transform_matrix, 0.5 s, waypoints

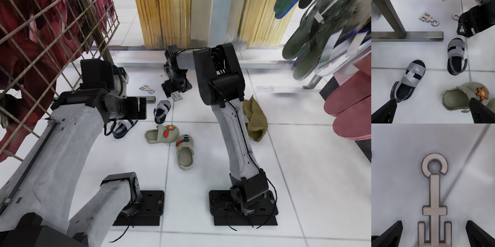R 494 53 17, 31 17 -94, 47 -88 0, 81. L 260 189 158, 66 0 -75, 0 -100 0, 95. Camera -113 -1 561, 61 1 -79, 0 -100 -1
right matrix: 0.825 0.474 0.306 0.494 0.443 -0.880 0.170 0.053 0.350 -0.004 -0.937 0.017; gripper: 0.081
left matrix: 0.755 -0.003 0.656 0.260 -0.002 -1.000 -0.003 0.189 0.656 0.001 -0.755 0.158; gripper: 0.095

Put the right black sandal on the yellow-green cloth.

right matrix: 0.980 -0.047 0.195 0.401 -0.047 -0.999 -0.005 0.100 0.195 -0.005 -0.981 0.094; gripper: 0.082
left matrix: 0.754 -0.005 0.657 0.260 -0.004 -1.000 -0.003 0.189 0.657 0.000 -0.754 0.158
